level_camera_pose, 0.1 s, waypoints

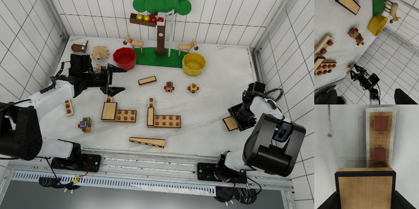R 373 804 352, 9 99 13, 36 9 -93, 63. L -139 662 479, 84 43 33, 15 -77 62, 75. Camera 847, 1 88 48, 100 -1 0
R593701338509599513536509407063 L465665370584543533515423562075

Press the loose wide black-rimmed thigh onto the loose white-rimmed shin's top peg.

R591704336523597507537497407022 L465666370584543533515423562074
